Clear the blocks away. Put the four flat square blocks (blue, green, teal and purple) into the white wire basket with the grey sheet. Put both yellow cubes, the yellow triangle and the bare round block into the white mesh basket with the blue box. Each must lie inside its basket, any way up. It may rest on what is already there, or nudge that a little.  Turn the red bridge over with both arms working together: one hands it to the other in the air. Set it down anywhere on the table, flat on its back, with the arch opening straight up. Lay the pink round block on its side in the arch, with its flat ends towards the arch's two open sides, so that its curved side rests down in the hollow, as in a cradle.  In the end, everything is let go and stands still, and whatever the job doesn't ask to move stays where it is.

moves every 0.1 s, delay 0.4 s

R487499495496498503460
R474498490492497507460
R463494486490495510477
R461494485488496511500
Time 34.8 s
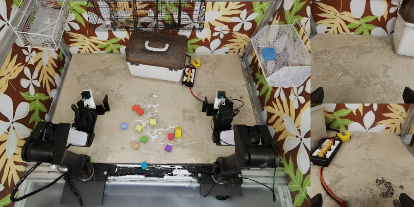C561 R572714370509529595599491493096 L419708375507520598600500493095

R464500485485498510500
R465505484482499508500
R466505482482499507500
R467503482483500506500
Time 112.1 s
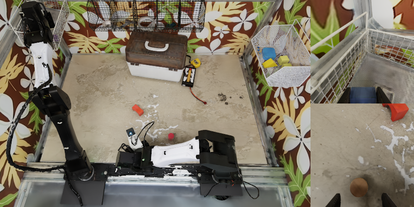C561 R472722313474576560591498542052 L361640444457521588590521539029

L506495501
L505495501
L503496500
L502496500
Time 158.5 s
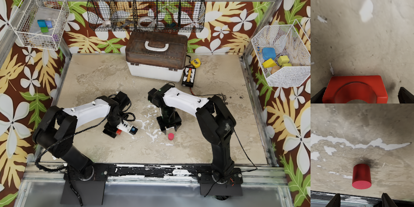C561 R514723327510594468595501532052 L446732340495600492449490414084

R498510501 L504498509504500498500
R498510501 L503498508503500499500
R499510500 L502498506
R500511499 L502498504
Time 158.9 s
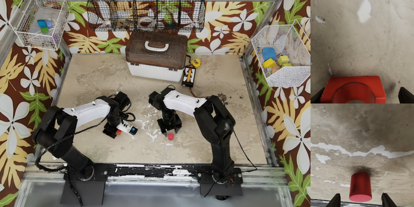C561 R514728327510594468595501532052 L447732341496600493449492414084

R500510499 L501499503
R499507499
R498504500
R499503500
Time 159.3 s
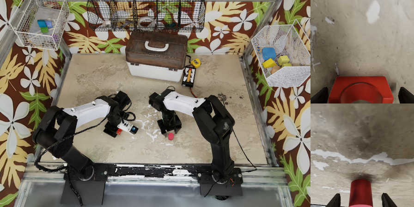C561 R514730327509594469595501532052 L448732342498600495449494414084

R499502500
R499502499
R500502499
hold
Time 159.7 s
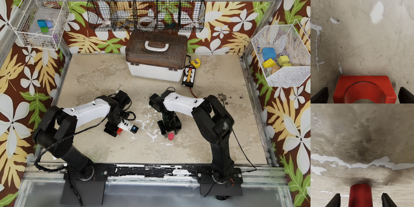C561 R514731327509595469595501532052 L448731343498600495449495414084

hold
R500500500499501500460 L499486499
R500500500500501500460 L499472499
R500500500500501500466 L496460500501497499500
R500500500500501500472 L492454499501493499500
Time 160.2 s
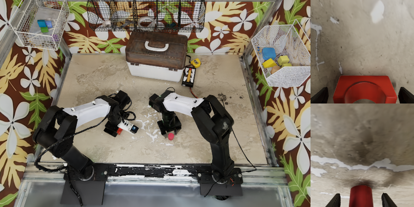C561 R514732327509595469595501532052 L448731343497600495449495414084

R500500500500501500472 L484458498502487498500
R500500500500501500472 L478465498502480498500
R499486500502499502490 L474474498502476497500
R499472500505498505490 L475477500503474496500
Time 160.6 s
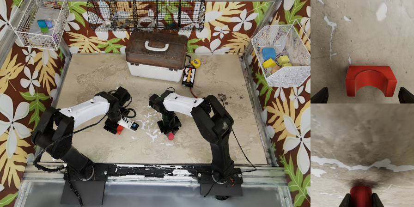C561 R514732327509595469595501532028 L449724345498600497449497414084

R495459501509495509490 L477478504505473496500
R491448502513492513490 L479479506506473495500
R485452502515489515490 L481479507507473495500
R481461502516487515490 L480480508508473494500
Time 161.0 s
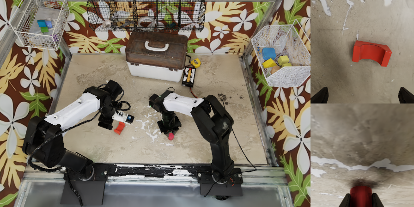C561 R514731327509595469595501531028 L441714347501600501468501405084

R477474503517485515490 L480481508508473494500
R473480506519485516490 L479481509508473494500
R469484510521485518490 L480482510508474494500
R464484513523485520490 L480482511509474493500
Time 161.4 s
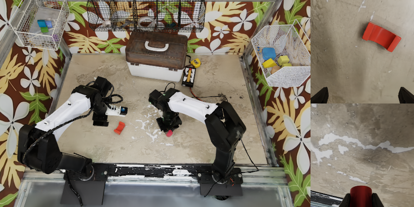C561 R511720327499598480593508537028 L435709349503600506491507401084

R461485515524486522490 L481482512510473493500
R458484517524486523490 L481481513511473493500
R455483519525487524490 L481480515512474493500
R452480520526487525490 L480480517513474493500
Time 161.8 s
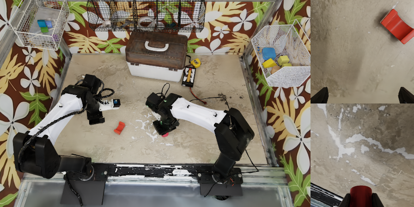C561 R504717325488599493584514552028 L426705351504599513520512403084

R450478519526487526490 L480479518514474492500
R449475520527488527490 L480478518515474492500
R448472521527489528490 L480477519515474492500
R447469521528490529490 L480476520516474493500
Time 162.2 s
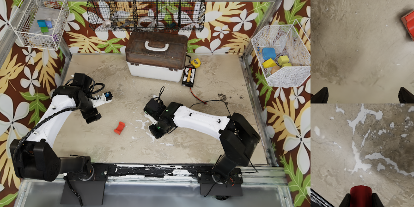C561 R496720326473596506574516565028 L419702353504598520545516412084

R445466521528490530490 L481476520516476493500
R444464520528491531490 L482477519515478493500
R444464520528492532490 L484478518514481494500
R447467519527493531490 L488479517514485495500
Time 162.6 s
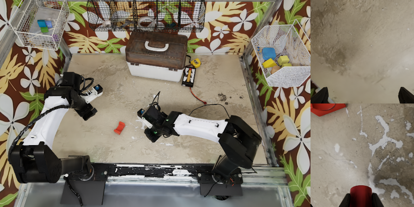C561 R486723327457589517563516576028 L412699356502596528567520428084

R457470518522496525490 L493482514512490496500
R461468517522497525490 L497485512510494497500
R463465517521497525490 L499486510509496498500
R466467515520498524490 L500486509509497499500
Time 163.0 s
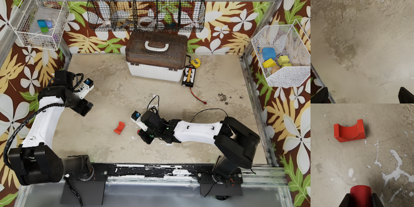C561 R475723329439574527552512584028 L406696359500594535580521444084

R471468513517498521490 L499486509509498499500
R475467512517499521490 L499486509509498499500
R478467512516500520490 L500488508507499499500
R480471511516500520490 L500493506504499499500
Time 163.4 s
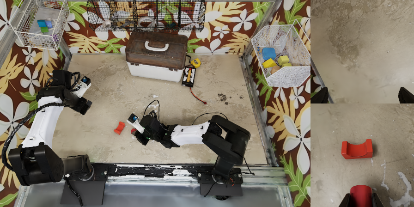C561 R469725332429563532547508588028 L406696359500593536583520448084

R480472510516500520490 L500497504
R481472510516500520490 L500499502
R482468510514500518490
R485464510512501517490
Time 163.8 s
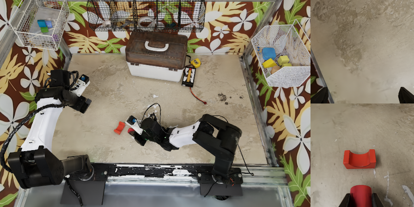C561 R465726333424555535545505589028 L406693361500591542584523450084

R486461509511501515490
R488464508509501513490
R490469508508502511490
R491471507508502510490
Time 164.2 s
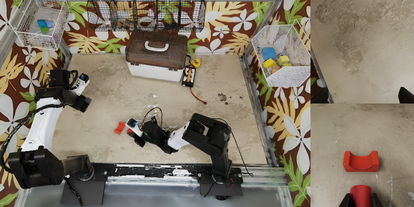C561 R463728333420547537543502590028 L406692362501590543584523451084

R491472507507501510490
R493476506506501509490
R494480505504501507490
R496485504503501505490
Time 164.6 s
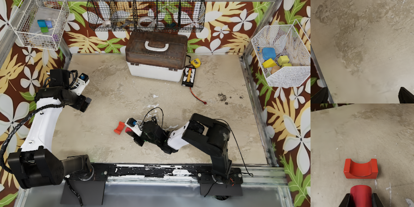C561 R462725334419543539544501590028 L406692362501590543584523451084

R497491502501500503490
R498493501
R498495500
R499496500
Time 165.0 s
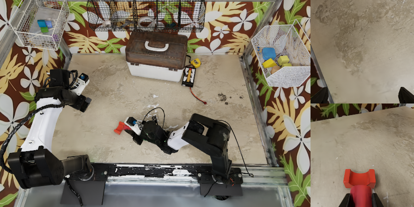C561 R461722335417537541544499590028 L406692362501590543584523451084

R499496500
R499497500
R500497501
hold
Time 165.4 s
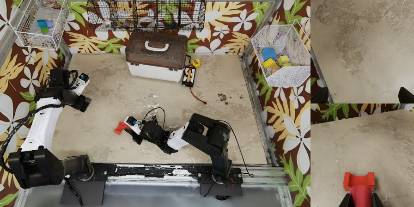C561 R460720336416535542544499590028 L406692362501590543584523451084

hold
hold
R501503500
R501503499
